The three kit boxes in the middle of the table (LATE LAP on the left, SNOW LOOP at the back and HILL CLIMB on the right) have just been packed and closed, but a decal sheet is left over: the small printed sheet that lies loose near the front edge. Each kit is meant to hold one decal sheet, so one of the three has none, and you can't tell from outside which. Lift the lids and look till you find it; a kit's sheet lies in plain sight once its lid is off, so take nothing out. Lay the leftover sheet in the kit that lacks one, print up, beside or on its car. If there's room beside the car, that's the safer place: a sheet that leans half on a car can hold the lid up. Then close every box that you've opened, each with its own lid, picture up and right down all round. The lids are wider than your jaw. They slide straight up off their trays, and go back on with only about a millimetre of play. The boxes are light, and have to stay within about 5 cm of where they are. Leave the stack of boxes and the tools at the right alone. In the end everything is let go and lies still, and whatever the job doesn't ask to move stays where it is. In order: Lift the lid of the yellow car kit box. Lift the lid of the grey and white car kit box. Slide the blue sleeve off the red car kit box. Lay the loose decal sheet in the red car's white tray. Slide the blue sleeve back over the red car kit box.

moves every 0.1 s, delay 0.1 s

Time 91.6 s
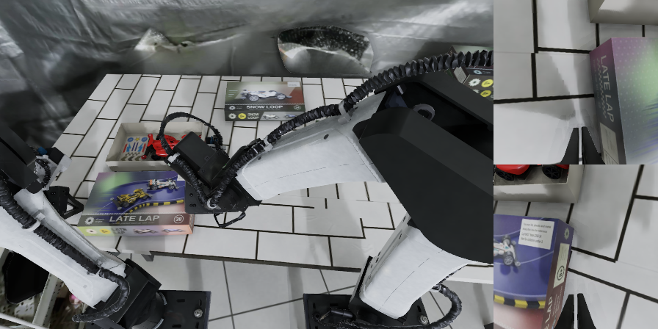C550 R477627335466583544594529517004 L407631333527586543596476488003

R503506500502502497500 L504492508506501498500
R503507500502502497500 L504492508506501498500
R503507500502502496500 L504492507506501498500
R503506500502502496500 L504493506505501498500
R503506500502502496500 L504493506505501498500
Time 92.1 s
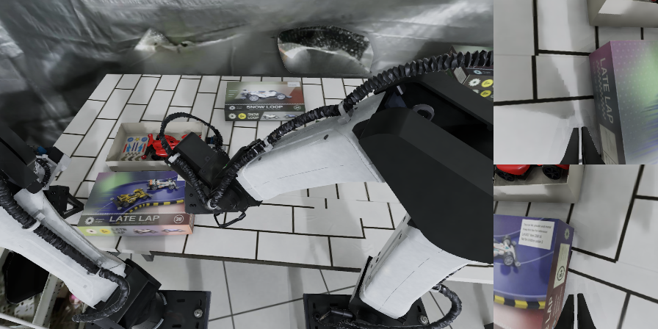C550 R477627335466583544594529517004 L407631334527586544596475488003

R503506500502502496500 L504493506505501498500
R503506500502502496500 L503493505505501498500
R503506500502502496500 L503494505504501498500
R503505501502502497500 L503494505504502499500
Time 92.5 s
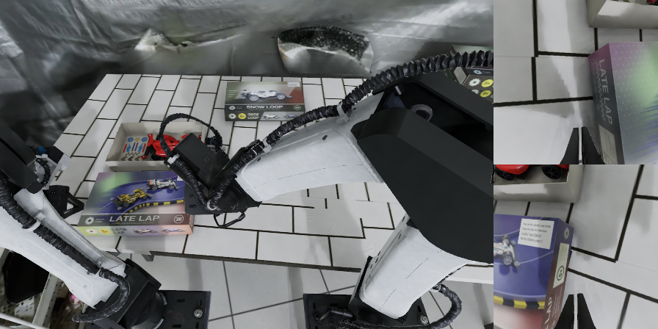C550 R477628335467583545594528517004 L408631334528585544596475488003

R502503501 L503494505504502499500
R502501501 L503494505504501499500
L503494505504501499500
L503494505504501499500
